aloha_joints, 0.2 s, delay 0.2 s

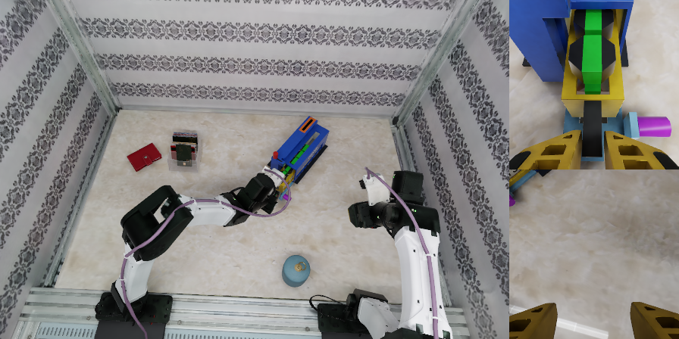R joints -10 60 55 -58 -13 -23, 247 -313 183, 48 13 -87, 27 -96 0, 46. L joints -50 117 66 13 -11 -9, 369 -69 54, 65 -44 -62, -57 -82 -1, 12. Camera -121 -27 954, 53 2 -85, 5 -100 1
[-0.864, 2.045, 1.145, 0.224, -0.192, -0.153, 0.13, -0.182, 1.046, 0.959, -1.007, -0.228, -0.399, 0.50]

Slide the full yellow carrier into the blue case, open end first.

[-0.834, 2.191, 1.358, 0.175, -0.164, -0.135, 0.00, -0.182, 1.046, 0.959, -1.007, -0.228, -0.399, 0.50]
